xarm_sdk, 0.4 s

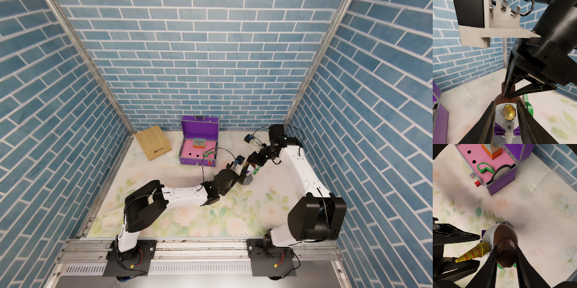R 358 -246 194, 35 40 -85, 75 -67 0, 28. L 326 -208 200, 75 -66 -8, -66 -75 2, 33. Camera -54 -58 801, 64 -1 -77, -1 -100 1
right.set_servo_cartesian([357.9, -245.9, 194.0, -179.7, -31.9, 48.1])
right.set_gripper_position(261)
left.set_servo_cartesian([325.6, -207.5, 199.8, 167.9, -85.6, -29.0])
left.set_gripper_position(311)

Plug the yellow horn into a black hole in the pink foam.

right.set_servo_cartesian([357.9, -245.7, 194.0, -179.6, -31.9, 48.0])
right.set_gripper_position(167)
left.set_servo_cartesian([325.0, -211.9, 183.7, 177.1, -84.0, -38.9])
left.set_gripper_position(155)
